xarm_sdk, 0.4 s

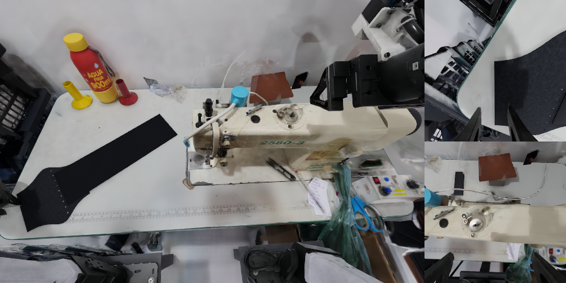R 270 -252 322, 49 1 -87, 2 -100 1, 92. L 181 498 38, 1 1 -100, 58 -81 0, 30. Camera 62 -6 552, 49 -6 -87, -6 -100 3
right.set_servo_cartesian([270.0, -251.8, 322.2, 179.6, -29.5, 1.4])
right.set_gripper_position(850)
left.set_servo_cartesian([180.5, 498.4, 37.7, 179.8, -0.8, 35.5])
left.set_gripper_position(274)

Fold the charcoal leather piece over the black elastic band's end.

right.set_servo_cartesian([270.1, -251.8, 322.4, 179.6, -29.6, 1.4])
left.set_servo_cartesian([176.9, 487.5, 16.2, 178.7, 0.6, 36.0])
left.set_gripper_position(277)
